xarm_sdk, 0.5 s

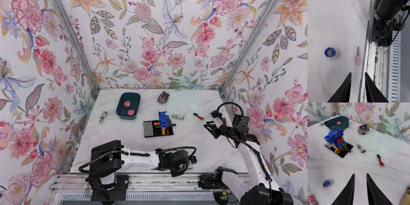R 271 -257 188, 64 52 -56, 63 -78 0, 25. L 64 -95 69, 6 -55 -83, -99 -15 2, 31. Camera -124 71 882, 63 -1 -77, 0 -100 1
right.set_servo_cartesian([270.9, -256.9, 187.8, -179.8, -55.6, 38.6])
right.set_gripper_position(228)
left.set_servo_cartesian([63.7, -95.4, 68.7, 178.3, -33.7, -80.7])
left.set_gripper_position(281)

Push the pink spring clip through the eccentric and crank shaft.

right.set_gripper_position(230)
left.set_servo_cartesian([58.7, -90.3, 65.7, 179.3, -32.3, -80.3])
left.set_gripper_position(272)
